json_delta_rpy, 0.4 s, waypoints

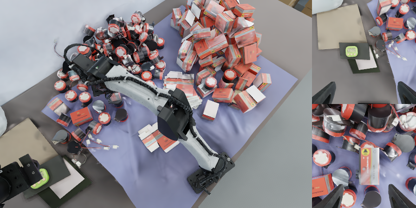R 490 -47 142, 40 -12 -91, -34 -94 -2, 68. L 278 279 299, 46 1 -89, 0 -100 -2, 94. Camera 54 0 800, 37 -23 -90, -53 -85 0

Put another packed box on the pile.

{"right": {"position": {"x": 20.0, "y": -18.2, "z": -69.4}, "rotation": {"roll": -0.4, "pitch": 4.9, "yaw": 0.4}, "grip": 0.71}, "left": {"position": {"x": -0.1, "y": -0.1, "z": 0.1}}}
